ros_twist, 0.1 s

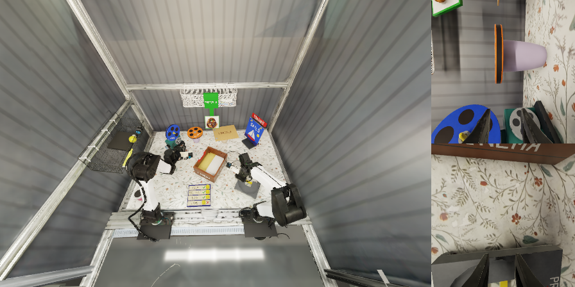R 250 -213 66, 28 22 -94, 86 -49 14, 30. L 494 193 111, 93 -35 -11, -11 1 -99, 34. Camera -135 -67 901, 63 1 -78, -2 -100 -2

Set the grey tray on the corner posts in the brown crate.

right_twist: {linear: {x: 0.000, y: 0.000, z: 0.000}, angular: {x: 0.00, y: 0.00, z: 0.00}}
right_gripper: {position: 0.030}
left_twist: {linear: {x: 0.004, y: 0.005, z: -0.001}, angular: {x: 0.00, y: -0.04, z: 0.00}}
left_gripper: {position: 0.034}
